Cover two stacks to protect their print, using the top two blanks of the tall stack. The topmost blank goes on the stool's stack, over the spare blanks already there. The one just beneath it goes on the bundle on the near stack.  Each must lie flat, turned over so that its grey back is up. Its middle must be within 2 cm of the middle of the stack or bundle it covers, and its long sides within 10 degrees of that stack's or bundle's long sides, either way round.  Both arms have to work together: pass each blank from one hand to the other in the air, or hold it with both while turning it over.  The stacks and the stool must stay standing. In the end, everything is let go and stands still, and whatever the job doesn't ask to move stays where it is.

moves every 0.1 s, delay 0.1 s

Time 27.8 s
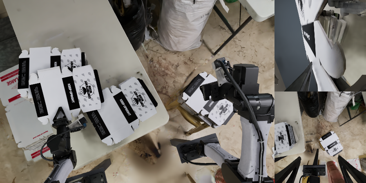C577 R578680297490588546597499525092 L410724281480520596500598479036

L505468506511504502500
L505468506511504502500
L505468506511504502500
L504471506510504502500
L503476505508503502500
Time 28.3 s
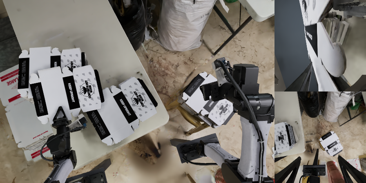C577 R578680297490588546597499525092 L411721282482516597499599484036

L501483504505502502500
L499488503503500501500
L498490503
L498493503
L498498502
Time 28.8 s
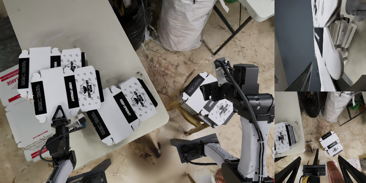C577 R578680297490588546597499525092 L412716283484510598498599489036

hold
L499502500
hold
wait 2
L499500500503500501482
L499498500505500501482
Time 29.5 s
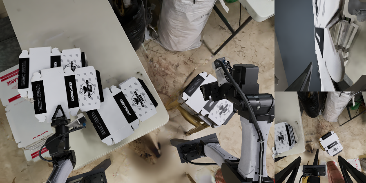C577 R578680297490588546597499525092 L412716283484510598497599490031

L499501499506500501474
L500507498504500500482
L500509496504500500500
L501510495504500499500
L499510495
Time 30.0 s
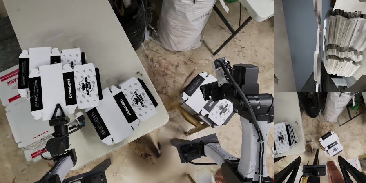C577 R578680297490588546597499525092 L411709284484493598493600506004

L497511497498501498497
L492509500497501499497
L488509504497502499497
L483507509498503499497
L481505511499504499497
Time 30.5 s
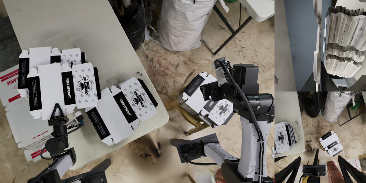C577 R578680297490588546597499525092 L409711285484494599494600505004

L482506512499504499497
L483507512499505499497
L486509511498505499497
L487511509498504499497
L492513505497504499497
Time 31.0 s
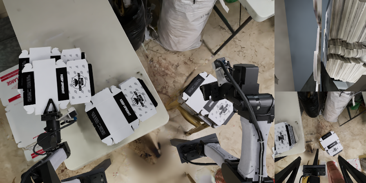C577 R578680297490588546597499525092 L401711291487494599495600506004

L494515503497503499497
L497513500497502499514
L497512500497501500511
L497508499497501500523
L497508499496500500514
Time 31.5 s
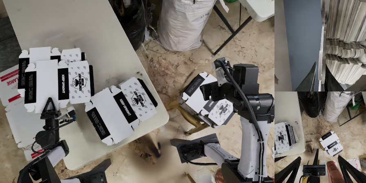C577 R578680297490588546597499525092 L400714292489496599496600503022

L498508496494500500523
L500504493493499500517
L502498486489499501520
L504496481486499502512
L505494478484499503510
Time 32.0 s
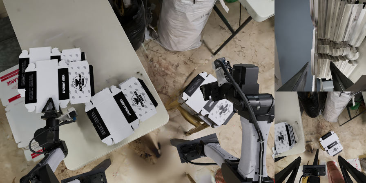C577 R578680297490588546597499525092 L402718290490515598503599485057

L505495479482499503505
L502493484482499503500
L498487490483499505500
L497488496483499505494
L498490500482500504494
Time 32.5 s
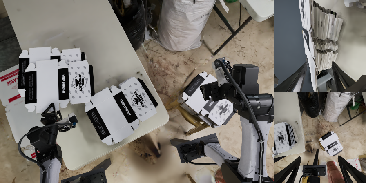C577 R578680297490588546597499525092 L404720282490545589507589456060

L497492503483500504491
L495493504483500503494
L494498504489500503500
L495503504495500503500
L497506502498501503500
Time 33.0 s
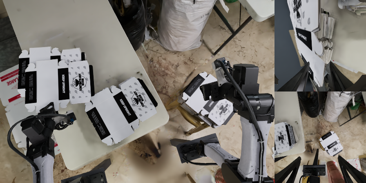C577 R578680297490588546597499525092 L403717282489564576507577437051

L499507501498501502500
L499506501
L499506501
L499505501
L500502501
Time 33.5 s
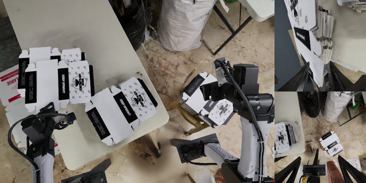C577 R578680297490588546597499525092 L403718282489565575506576436051

hold
hold
hold
L500500502498500500485
L500500504496501499485
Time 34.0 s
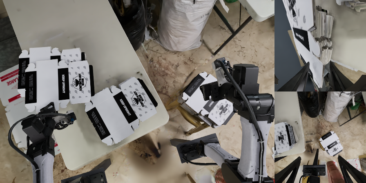C577 R578680297490588546597499525092 L403719282489565575505576435043

L499499503496500499483
L499498502498500500490
L500498499499500500490
L501503497498500500493
L501504495502500500491
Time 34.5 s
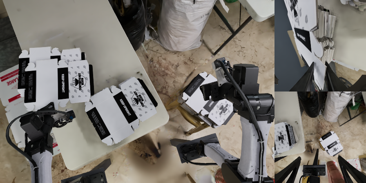C577 R578680297490588546597499525092 L403716285489565575504576435025

L502505493505500500492
L504510490507500499491
L505517486507501498493
L506517486509501497492
L506517486510502497494
